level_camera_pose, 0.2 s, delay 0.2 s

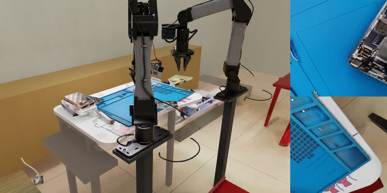R 179 346 1177, 1 100 0, 99 -1 13, 26. L -24 396 1042, -1 100 3, 47 3 -88, 33. Camera 473, 0 39 92, 100 0 0
R545587544501600500599499513026 L494599511499600503547503412033

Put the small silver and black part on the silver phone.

L483597522499600500547500412034
